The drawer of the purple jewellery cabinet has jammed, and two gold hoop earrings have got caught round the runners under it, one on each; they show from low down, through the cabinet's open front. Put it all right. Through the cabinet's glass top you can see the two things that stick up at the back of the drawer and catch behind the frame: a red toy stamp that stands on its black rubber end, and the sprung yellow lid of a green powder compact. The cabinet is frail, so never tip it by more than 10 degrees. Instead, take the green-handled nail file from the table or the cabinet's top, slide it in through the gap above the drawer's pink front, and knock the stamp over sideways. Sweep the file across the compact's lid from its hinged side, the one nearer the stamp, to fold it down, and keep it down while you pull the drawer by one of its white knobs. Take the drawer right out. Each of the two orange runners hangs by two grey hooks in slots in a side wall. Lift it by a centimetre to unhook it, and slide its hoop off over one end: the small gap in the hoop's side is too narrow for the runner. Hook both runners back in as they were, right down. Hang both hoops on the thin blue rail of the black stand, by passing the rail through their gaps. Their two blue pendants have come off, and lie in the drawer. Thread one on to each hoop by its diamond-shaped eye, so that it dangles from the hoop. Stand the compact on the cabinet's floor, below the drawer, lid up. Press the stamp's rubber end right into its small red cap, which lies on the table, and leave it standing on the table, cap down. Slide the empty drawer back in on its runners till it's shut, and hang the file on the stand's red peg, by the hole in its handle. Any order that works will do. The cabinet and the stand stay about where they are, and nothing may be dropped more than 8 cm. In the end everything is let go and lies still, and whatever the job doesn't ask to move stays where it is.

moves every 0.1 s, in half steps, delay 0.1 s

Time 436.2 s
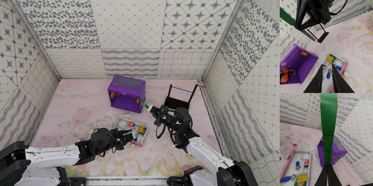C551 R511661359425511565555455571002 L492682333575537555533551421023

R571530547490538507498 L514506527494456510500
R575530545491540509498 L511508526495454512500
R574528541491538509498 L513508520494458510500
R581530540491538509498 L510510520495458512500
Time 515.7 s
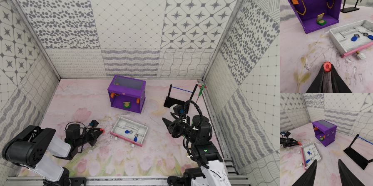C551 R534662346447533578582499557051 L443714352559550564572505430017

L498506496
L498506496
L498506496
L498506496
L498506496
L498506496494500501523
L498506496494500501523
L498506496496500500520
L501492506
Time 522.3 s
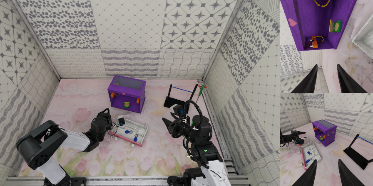C551 R534662346447533578582499557051 L454696373508531595506595468049

L519440564547492514500
L511438544538494505500
L505440536534494496500
L499448534529494492500
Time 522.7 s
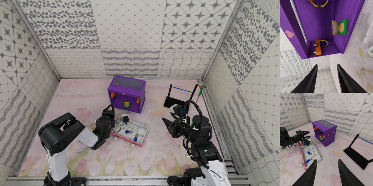C551 R534662346447533578582499557051 L458695381506519598495598482049

L498460537525494492500
L497468533521494492500
L499466530520496490500
L501466529520496490500
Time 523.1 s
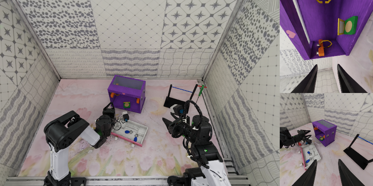C551 R534662346447533578582499557051 L457694384504513599495599488049

L499470530520498490500
L499472525518498491500
L499470521516498492500
L501468515514498493500
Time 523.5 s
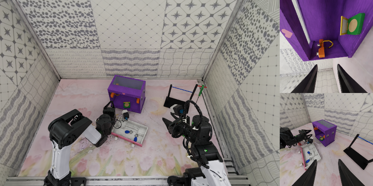C551 R534662346447533578582499557051 L457695387503509600495599491049

L502466513513500491500
L501470511513500491500
L501472511512498492500
L500472509512498492500
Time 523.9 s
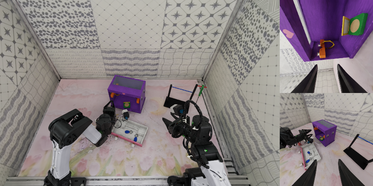C551 R534662346447533578582499557051 L457694388503508600496600492049

L500474509512498492500
L500474509512498492500
L500474509512498492500
L500476509510498493500
L500476509510498493500
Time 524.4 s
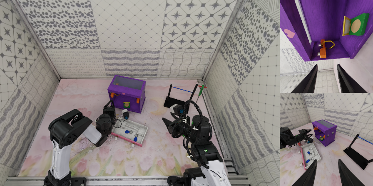C551 R534662346447533578582499557051 L457694388503507600496600493049

L500478509508498494500
L499480507508498494500
L499482507508498494500
L499482507508498494500
L499482507509498495500
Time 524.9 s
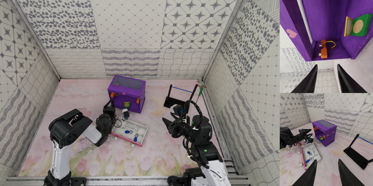C551 R534662346447533578582499557051 L458693388503506600497600494049

L499482507507498496500
L499482507507498496500
L498482505506498495500
L498482505506498495500
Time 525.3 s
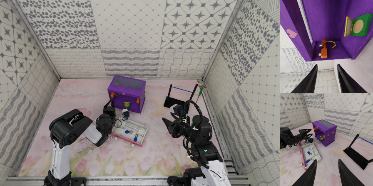C551 R534662346447533578582499557051 L458693388503506600497600494049

L498482505506498495500
L498482505506498495500
L498482505506498495500
L498482505506498495500
L498484505506498495500
L497490504
L498496501
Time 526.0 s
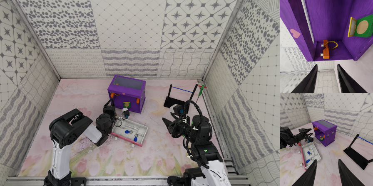C551 R534662346447533578582499557051 L458691389503504600499600496049

hold
hold
hold
hold
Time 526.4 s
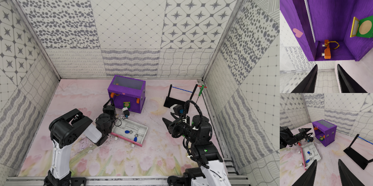C551 R534662346447533578582499557051 L458690389503503600499600497049

hold
hold
L500504500
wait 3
L500502518
L499504534503500501500
L499504547
L502508544
L506506533502504504500
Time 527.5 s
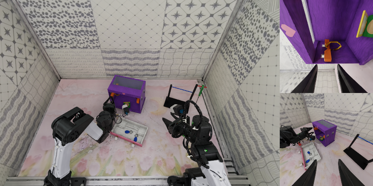C551 R534662346447533578582499557051 L457690394501501600501600499049

L509506527500506504500
L507510523498504505500
L505508520498504505500
L506506517498504505500
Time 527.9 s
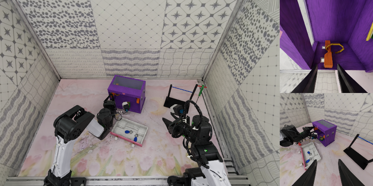C551 R534662346447533578582499557051 L457690399501499600502600501049

L507510514496504506500
L506512517495504507500
L506510517495504507500
L506512512495502507500
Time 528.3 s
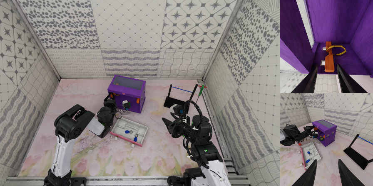C551 R534662346447533578582499557051 L457690401501498600502600502049

L505514506495502507500
L505514502495504507500
L504514500495504507500
L504512500496502506500
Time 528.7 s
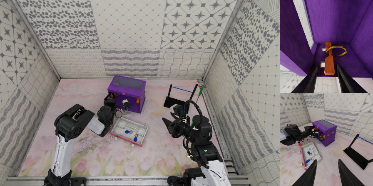C551 R534662346447533578582499557051 L457690402502498600502600502049

L504512500496502506500
L504510500496502506500
L504508500496502506500
L504506500496502506500
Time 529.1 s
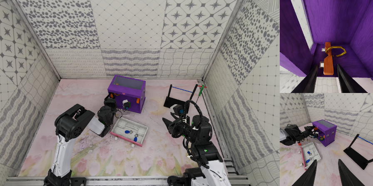C551 R534662346447533578582499557051 L457691402502499600502600501049

L504508500496502506500
L504506500496502506500
L504506500496502506500
L504506500496502506500
L504506500496502506500
L504506500496502506500
L504506500
L504502500
hold
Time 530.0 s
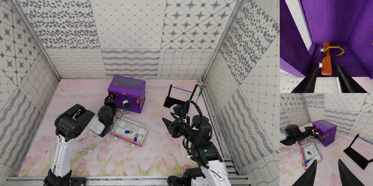C551 R534662346447533578582499557051 L457692402502500600500600500049

hold
hold
hold
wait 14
L498498501502500499460
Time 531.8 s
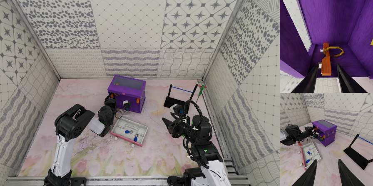C551 R534662346447533578582499557051 L458692402503501600499600499049

L500498500502500499460
L500498500502500499468
L499506498498500501480
L499506498498500501480
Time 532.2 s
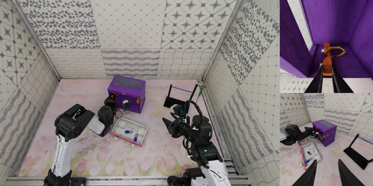C551 R534662346447533578582499557051 L458691403502499600500600501021

L499506498498500501480
L499506498
L499506498
L499506498
L499506498
L499504498
L499504498
L497504499
L499504498
L499504498
L499504498
L499504498
L499504498
hold
L499498498502500499490
L499490498504500495490
L499484498506500495490
L497478499510500493490
L497478499510500493490
L499478498510500493490
L499480498508500494490
L499480498508500494490
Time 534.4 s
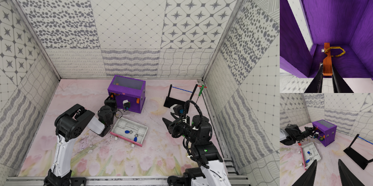C551 R534662346447533578582499557051 L458691403503499600500600501021

L499482498508500494490
L499482498508500494490
L499482498508500494490
L497482499508500494490
L497482499508500494490
L499486498506500495490
L499488498504500495490
L499490498
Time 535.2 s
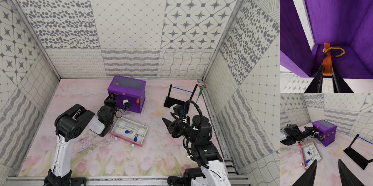C551 R534662346447533578582499557051 L458689403503498600501600502021

L497490499
L497490499
L497490499
L497490499
L499490498
L499492498
L499492498
L499494498
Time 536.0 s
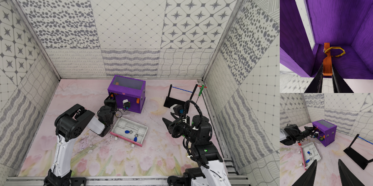C551 R534662346447533578582499557051 L458689403503497600501600503021

L497494499
L498496501
L500494500
L500494500
L498494501
L498496501
L500494500
L498494501
L498494501
L505496497502504499490
L512496496504508498490
L510496497504508498490
L513498495502510499490
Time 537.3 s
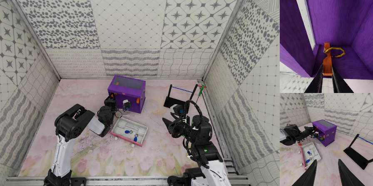C551 R534662346447533578582499557051 L458689402504497600501600503021

L518498495502512499490
L513498495502510499490
L515498495504510498490
L517500494504512498490
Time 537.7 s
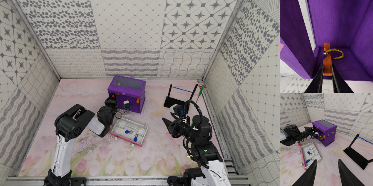C551 R534662346447533578582499557051 L460689402509496600501600504021

L515500495502510499490
L510504497500506500490
L506504499
L504504498
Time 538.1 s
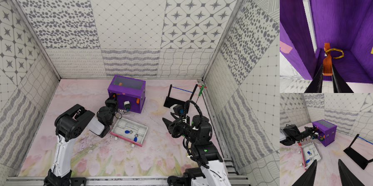C551 R534662346447533578582499557051 L462688401513495599502600505021

L502506499
L502504499
L502504499
L502506499
L502506499
L500504500
L500506500
L502506499
L502504499
L502504499
L500504500
L502504499
R500500500500500500472 L505502470496496502490
R500500500500500500472 L510500441493492504490
R500500500500500500485 L509496439495490503490
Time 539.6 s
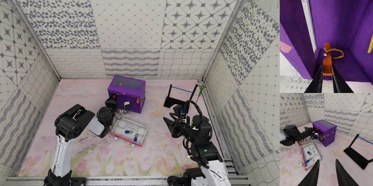C551 R534662346447533578582499557031 L462690399513497599501600503021

R488504504504492503500 L504474433497488499490
R476510506506484508500 L489466434497486499490
R464514509508476512500 L478470421494482501490
R469512505507478510500 L480476443496484500490
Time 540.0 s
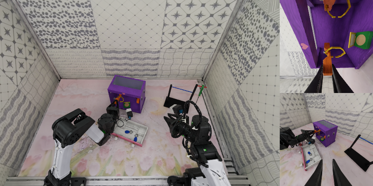C551 R532663347444532576581500559024 L464689387512501599499600499021

R465500506513474512500 L485480440492486497490
R461494507516470514500 L483488435489486496490
R456500507516468514500 L481488422487486496490
R447506507517462516500 L490482431486488480490
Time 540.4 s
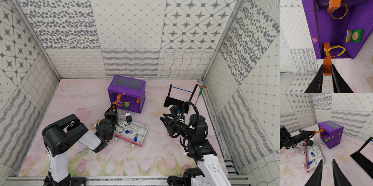C551 R528666348434528570573503568024 L464685376509504600500600496021

R439502508522456520500 L493484443481488467490
R435498508525452523500 L496490462480488456490
R429494507528448524500 L498498470478488453490
R427484501531446527500 L501506475478490453490
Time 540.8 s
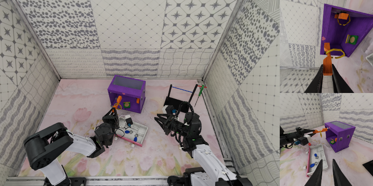C551 R521674352421522557560507580024 L465679367508508599518598491021

R427476497536446527500 L503504479478492453490
R420472498535450525500 L508494480481492449490
R415466501534456523500 L511486481484492446490
R414454508531468518500 L513482482485492445490
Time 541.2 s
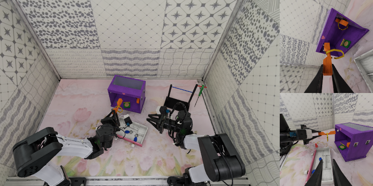C551 R509679354408510538539509592024 L466679363509515598540590482021

R419452512525482514500 L512482480485492445490
R447460507518492509500 L511480481484492446490
R474476506510500506500 L513478482485492445490
R494490510 L513478482485492445490
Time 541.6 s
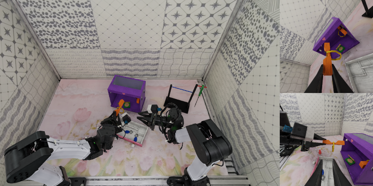C551 R498674354403500526526500597024 L469677359513519597563574477021

R498496510 L513480482485492445490
R497500508 L512478480484494446490
R496500506 L514476479485494445490
R496500506 L517472480485494445490
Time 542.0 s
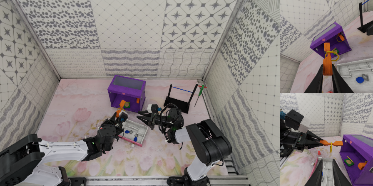C551 R498673355404499527527499596024 L471675356516522596581553474021

R496500506 L519474479485496445490
R496500506 L513480486489496461490
R496500506 L510482488491496464490
R496500506 L511482490490496467490
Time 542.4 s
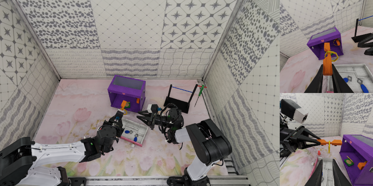C551 R498673355404499527527499596024 L473672353521523595591530473021

R496500506 L512478489492498466490
R497500504 L513472486492498466490
R496498502 L513472486494498465490
L512474487492498466490
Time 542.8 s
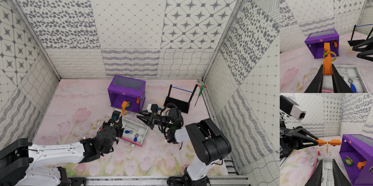C551 R498673355404499528528499596024 L475671351524524594595514472021

L510478493494498474490
L507480496495498482490
L506482499497498490490
L504484498
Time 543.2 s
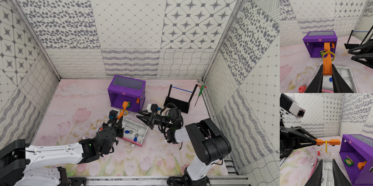C551 R497673355404499528528499596024 L476670350526524594596501473021

L502484499
L502484499
L503484501
L503484501
